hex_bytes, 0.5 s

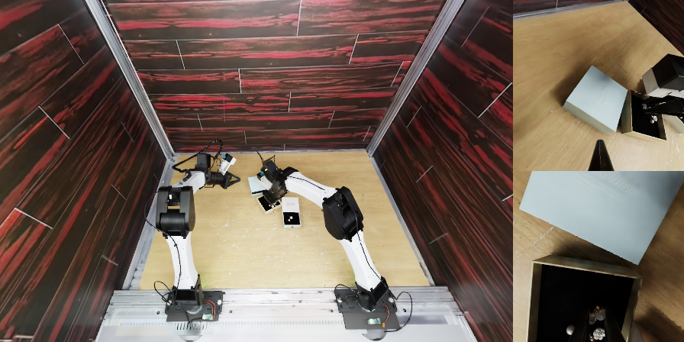R 49 854 526, -18 96 23, 79 0 62, 15. L -107 792 593, 81 51 30, 54 -43 -72, 0. Camera 892, -2 78 63, 100 3 0

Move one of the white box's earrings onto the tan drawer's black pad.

7F5801804800800800D96800800800800800800FFF
